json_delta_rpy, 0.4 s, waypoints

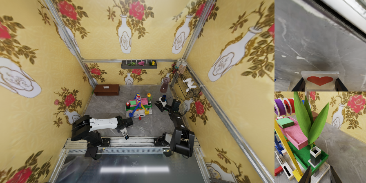R 307 -245 196, 62 74 -24, 77 -63 5, 30. L 124 102 42, 22 11 -97, -51 86 -2, 47. Camera -134 -53 893, 65 0 -76, 0 -100 -1

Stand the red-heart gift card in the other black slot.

{"right": {"position": {"x": -0.1, "y": 0.1, "z": -0.2}}, "left": {"position": {"x": 6.6, "y": -18.3, "z": 24.5}, "rotation": {"roll": -9.3, "pitch": -1.8, "yaw": 8.6}, "grip": 0.02}}
